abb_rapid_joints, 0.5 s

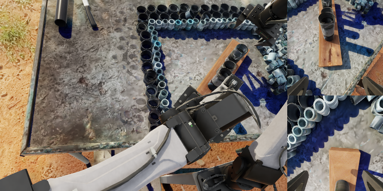R joints -30 126 110 -62 -4 22, 421 -532 89, 21 -2 -98, -77 -62 -15, 92. L joints -75 128 104 -21 -11 -15, 189 -261 122, 36 -62 -70, -84 -54 4, 91. Camera 79 12 605, 34 -22 -91, -26 -96 13
T_ROB_R: MoveAbsJ [-29.7,126.2,110.1,-62.2,-4.1,22.3], vmax, fine, tool0;
T_ROB_R: g_MoveTo 91.8;
T_ROB_L: MoveAbsJ [-74.7,127.5,104.3,-21.5,-10.6,-14.8], vmax, fine, tool0;
T_ROB_L: g_MoveTo 90.8;

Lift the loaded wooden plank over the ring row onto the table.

T_ROB_R: MoveAbsJ [-30.5,123.9,110.7,-62.0,1.0,24.2], vmax, fine, tool0;
T_ROB_L: MoveAbsJ [-74.8,126.5,103.9,-28.6,-12.2,-14.6], vmax, fine, tool0;
T_ROB_L: g_MoveTo 92.0;
